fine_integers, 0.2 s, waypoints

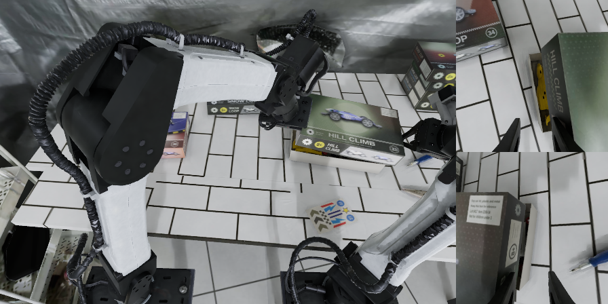R 304 -393 91, 60 25 -76, -4 -94 -34, 34. L 355 -123 110, 49 -30 -82, -34 -93 14, 33. Camera -107 3 549, 63 3 -77, 3 -100 -2
30404,-39265,9082,-26769,2095,-8783,3364,35477,-12263,11035,27558,-4282,8088,3327

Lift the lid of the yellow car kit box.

30946,-36503,10097,-25536,1243,-9410,3390,34906,-15093,13015,26141,-4749,8829,3384
